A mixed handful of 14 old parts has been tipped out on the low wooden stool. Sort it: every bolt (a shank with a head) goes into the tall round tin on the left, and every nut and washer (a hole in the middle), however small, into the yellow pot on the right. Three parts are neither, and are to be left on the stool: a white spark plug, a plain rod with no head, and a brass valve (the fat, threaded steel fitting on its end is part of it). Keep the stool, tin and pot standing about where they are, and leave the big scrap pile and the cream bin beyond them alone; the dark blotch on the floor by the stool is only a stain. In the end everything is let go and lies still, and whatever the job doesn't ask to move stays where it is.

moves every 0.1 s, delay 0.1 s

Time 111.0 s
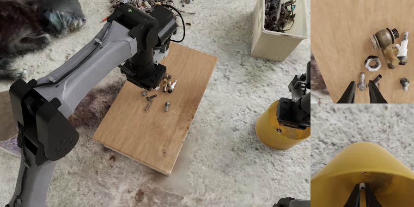C562 R596669315504599510596499473010 L497650336503600503586499450023

R500516500497500501500 L499508499498498501500
R500516500497500501500 L499508499
R500516500497500501500 L499510499498499502500
R500516500 L499511499497499502500
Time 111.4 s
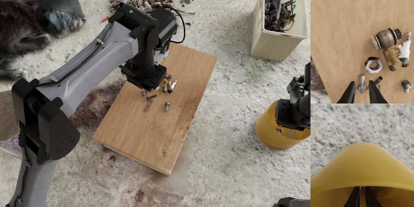C562 R596671315503599510596499473010 L497651336502600502587499450023

R499515500 L499511499497499502500
R499513500 L499511499498499502500
R499510500 L499508499
R499509499 L499508499498499501500
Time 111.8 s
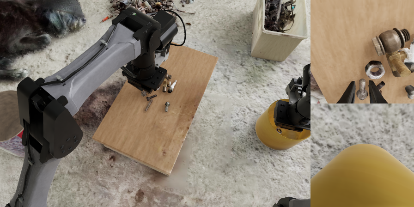C562 R596672316504599510596499473010 L497653336501600500587499450023

R499509499497500501500 L499510499498499502500
R499509498497500501500 L499512499497499502500
R499509498497500501500 L499513499497499502500
R499509498497500501500 L499514499497499502500
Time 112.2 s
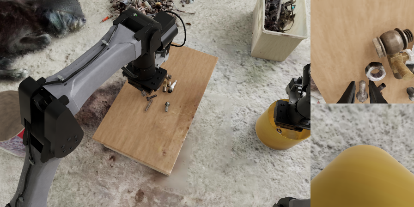C562 R597673316504599510596499473010 L497654336500600500587499450023

R499508498497500501500 L499516499497499503500
R500500500500500500500 L500500500500500500500
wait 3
R500503499499500500500 L500501500500500500495
R499506499497500501500 L500501500500500500495
R499508498496500501500 L500501500500500500492
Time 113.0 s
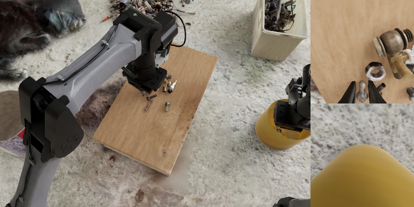C562 R596673316504599510596499473010 L497654336500600499587499450018

R499508499497500501514 L500501500500500500492
R499508499497500501511 L500501500500500500493
R499508499497500501506 L500501500500500500495
R499508499497500501500 L500501500500500500495
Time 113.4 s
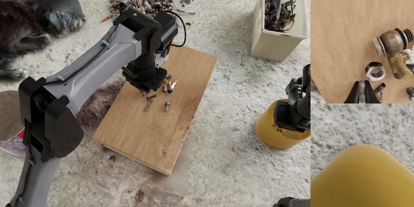C562 R596673316504599510596499473021 L497654336500600499587499450009

R499508499497500501500 L500501500500500500495
R499506499497500501500 L500501500500500500495
R499503500 L500501500500500500506
hold
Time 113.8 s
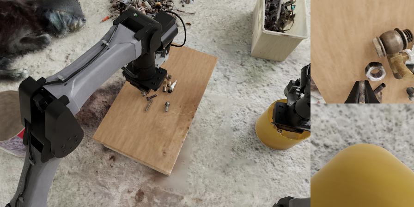C562 R596675315503600507596499473021 L497654336500600499587499450009

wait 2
R500490502 L500496500
R501481504500498500500 L500492500502500499500
R501467505501497499500 L500485500503500498500
R500455503500495499500 L500478500504501496500
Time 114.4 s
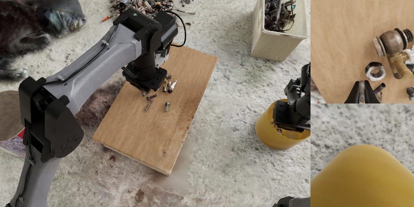C562 R597672317503600508597499474021 L497654336500600499587499450009

R499452498499494500500 L500473500505501495500
R499439493499491499500 L498458499508501493500
R497429490498488499500 L496443499511501491500
R493429490498483499500 L485442504512498491500
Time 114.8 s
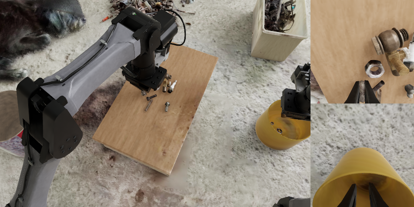C562 R598657320504599510598498480021 L497650336503600503587499450009

R491436490498480499500 L475449508510496492500
R489456485496482499500 L474465509507496495500
R482472492496479499500 L466477515505493496500
R477482501497477499500 L461483517504492497500
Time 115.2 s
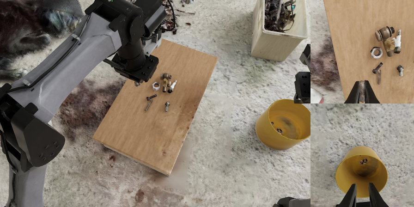C562 R597642321504599511600497496021 L491640337507599509588498453009

R481487503498481499500 L470483513505494497500
R481490509499480499512 L469478515507493496500
R479492512499479499512 L467476515508493496500
R482492510499482499507 L474477513508494496500
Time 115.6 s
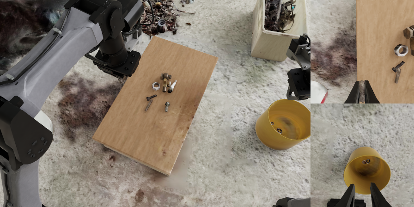C562 R591640324503599512598495517032 L480640340505600507592498461009

R479491512500481499500 L468478514508493496500
R478491512500479498500 L465479514508492496500
R481492510500483499500 L471480511507494496500
R478493511501481499500 L467479512508493496500
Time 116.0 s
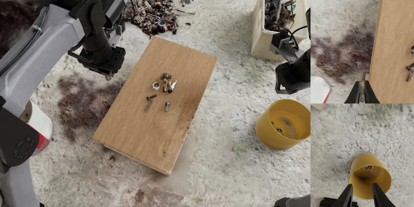C562 R584638329502599514593493535033 L469639342504600509595499469009

R476492512501479498500 L465479511508492497500
R479492510501483499500 L472481508508494497500
R476492511501481499500 L468480509508493497500
R475492511501479498500 L464480508509492497500
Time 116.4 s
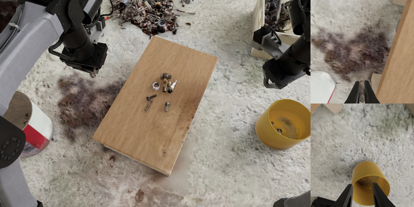C562 R578637332501599515586491551033 L460638343504599510597499477009

R479493509501483499500 L471481507508494498500
R474493508501481498500 L466481506508493498500
R473493509501479498500 L464481505509492498500
R477493508501483499500 L471483503508494498500
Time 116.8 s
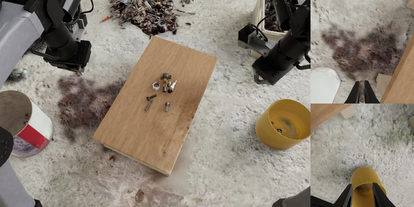C562 R571637336499598517575489565033 L449637343503599511599499485009

R473494507501481499500 L466482502509492498500
R471494507501479498500 L464482502509492499500
R476493506501483499500 L471484501508494499500
R472493505501481498500 L466483501509492499500
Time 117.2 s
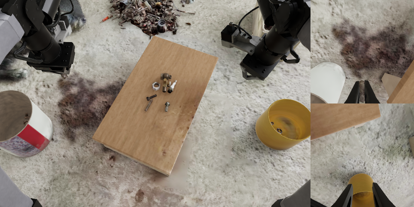C562 R562636339497598519561486578033 L438637341502599512600499495009

R470494504501479498500 L464484499509492499500
R475494503501483498500 L471485499509494499500
R470495503501481498500 L466484498509492500500
R469495503501479498500 L465485496509492500500
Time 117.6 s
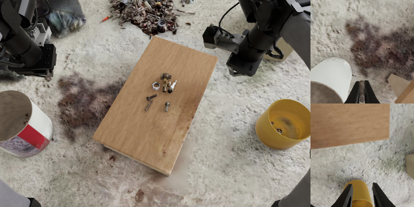C562 R555635341496598521548484586033 L430637339501599514600499503009

R475495503501483499500 L472486497509494500500
R471495501501481499500 L467486495509492500500
R469495500501479498500 L466486493509491501500
R473495500501483499500 L473487495509493501500
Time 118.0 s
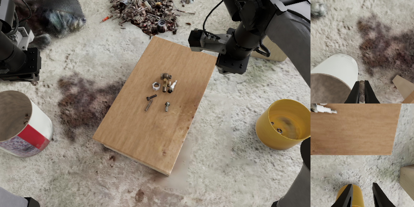C562 R546635343494597522529481594033 L419637335499599515599499513009

R468496498501481498500 L469487492509492501500
R467497497501479498500 L466488490509491502500
R472496498501483499500 L472488492509493502500
R469497496501481498500 L469488490509492502500
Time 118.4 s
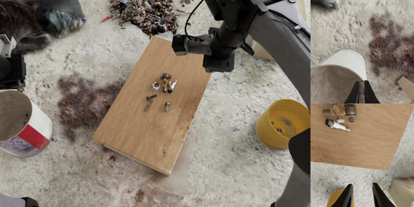C562 R536634343491597523510478597033 L410638330497599516597499523009

R466496495502479498500 L468489488509491502500
R472496495502483499500 L475489490508493502500
R468497493502481498500 L473496490508493503500
R465497494502479498500 L475504491509494503500
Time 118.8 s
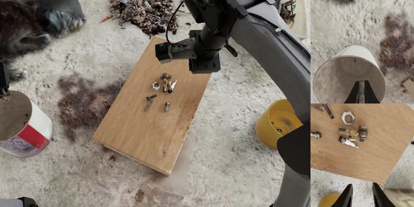C562 R527634341488597523493476597033 L402638325495598517595499532009

R457498493503476498500 L481518494508497503500
R455500490502474498500 L485523500508499503500
R468501490501480498500 L491514509509501504500
R478507495499486497500 L492507513510502504500
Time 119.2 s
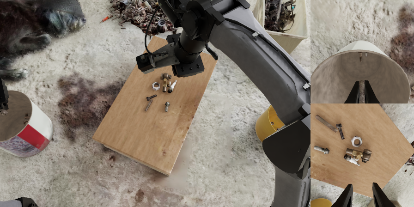C562 R514635340484596524470472591033 L399650319495599514594500535009

R484512497497491497500 L493501515511501504500
R485515498495493497500 L493501513510501504500
R486515496495494497500 L494500511509501503500
R488511494496494497500 L494497510509501503500
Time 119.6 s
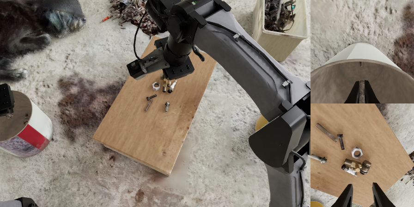C562 R510640341486597521463475590033 L399654320494598516594500534009

R490507493496495498500 L494495510508501503500
R493503494497496498500 L494492509508501503500
R494503494497497498500 L494491509508501503500
R495505494497497498500 L495493508507500503500
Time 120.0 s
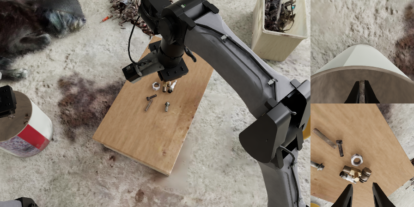C562 R507642341487597519460477589033 L399656321494598518594500533009

R495507493496497498500 L495494507507500502500
R494508494496497498500 L495495507507500502500
R495506494497497498500 L495493507507500502500
R496503493497497499500 L496491508507501502500
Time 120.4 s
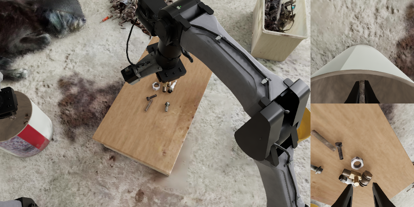C562 R507644341488598518459479589033 L399657320494598518594500533009

R497500493498498499500 L495489508507501502500
R498499493 L495489508507500502500
R498499493 L496489508506500502500
R498499493 L496489508506500502500
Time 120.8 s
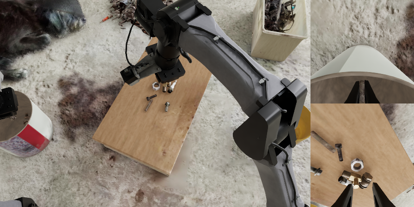C562 R506644341488598517459479589033 L399658321494598518595500533009

R498499493 L496489507506500502500
R498499493 L495489507506500502500
R498499495 L495489507506500502500
R499500497 L495489507506500502500
R500501498 L495489507506500502500
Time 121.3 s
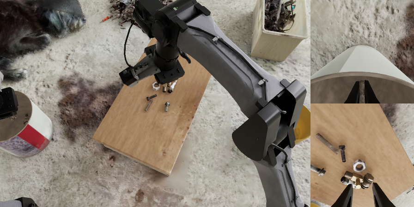C562 R506644340488598516457480588033 L399658321493598518595500533009

R501502499 L495489507506500502500
R500502499 L496490507506500502500
R500502499 L497491506505500502500
R500502499 L497494504503500501500
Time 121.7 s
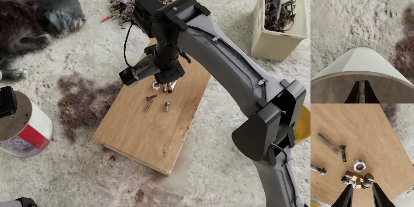C562 R506644339489598516457480588033 L398656322492597522595500532009

R500502499 L498497502
R500502499 L498497502
R500502499 L498497502
R500502499 L498497502
R500502499 L498497502
R500502499 L498497502
R500502499 L498497502
R500502499 L498497502
L499497502
L499497502
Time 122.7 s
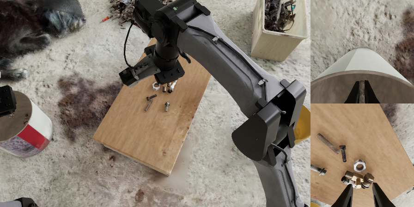C562 R506644339489598516457480588033 L398656322492597522595500532009

L499497502
L500497502
R498502499 L500500502
R496503498 L500503502
R495503498 L500505502
R493501498 L500508500
R493500498 L501512498
R494499499500501501500 L502513497
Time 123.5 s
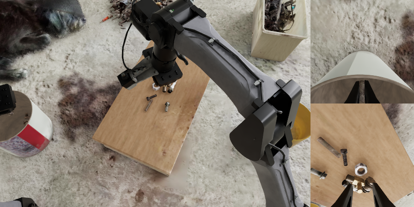C562 R504646338490598515456482588033 L397656323491597524595501532009

R495499501499501501500 L502514497
R497500502 L501514498
R497501502499502500500 L502515497
R498501500 L502516496
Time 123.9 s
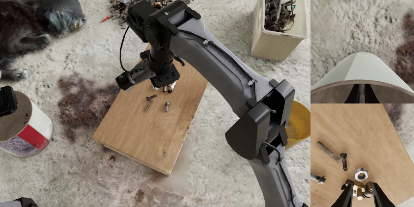C562 R503647338490599513455484588033 L397658323491596525595501532009

R498503501 L502517497
R498502501499502500500 L502517497
R499504501 L502517497
R498506501 L502519497
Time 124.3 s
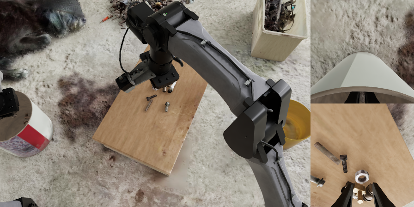C562 R503650338492599512455486588033 L397660323491596526595501532009

R498503501499502500500 L502519496497500499500
R498505501 L502520496497500499500
R498506501499502500500 L502521496497500499500
R498504501 L502520496497500499500
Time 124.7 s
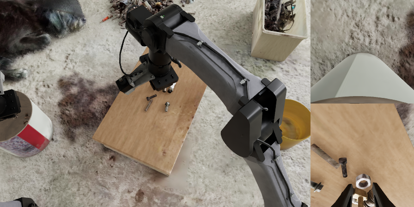C562 R503651338493599510455488588033 L397661323490596526595501532009

R498504501499502500500 L502520497496500499500
R498506501 L502521497496500499500
R498506501 L502522496496500498500
R499505502 L503520495496500498500
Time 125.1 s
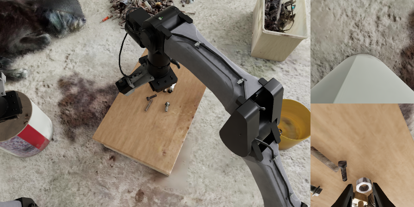C562 R503653338494599509454489588033 L397664323490596527595501532009

R500505502499502500500 L502516495496500498500
R500507502 L502514496496500499500
R500509502498502499500 L502514495496500498500
R500509502 L503514495496500498500
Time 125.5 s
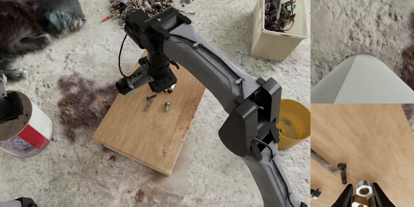C562 R503654338494599508454490588033 L397665324490596527595501532009

R500500500500500500500 L500500500500500500500
hold
R500499500
R500498500
hold
R500498500500500500495 L501503499
R500498500500500500495 L501506498498500499500
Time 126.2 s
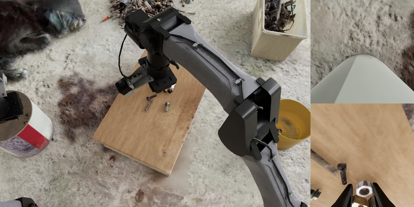C562 R503654338494599508454490588031 L397665324490596527595501532009

R500498501500500500492 L502509497497500499500
R500498501500500500492 L502512496496500498500
R500498501500500500492 L503514495495500498500
R499498502501500501492 L503515495495500498500
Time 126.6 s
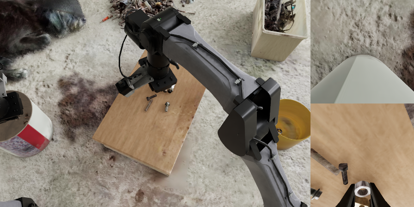C562 R503654338494600508454491588024 L397665324490596527595501532009

R499498502501500501495 L503514495495500498514
R499498502501500501495 L503513495496500498511
R499498502501500500506 L503512495496500498506
R499498502 L503512495496500498500
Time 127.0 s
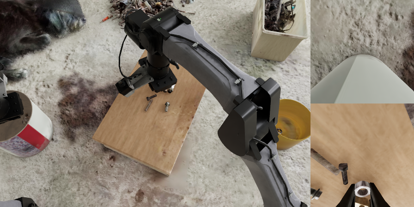C562 R503654338494600508454491588024 L397665323490596527595501532020

R499498502 L503512495496500498500
R499498502 L503512495496500498500
R499498502 L503512495496500498500
R499498502 L503511495497500499500
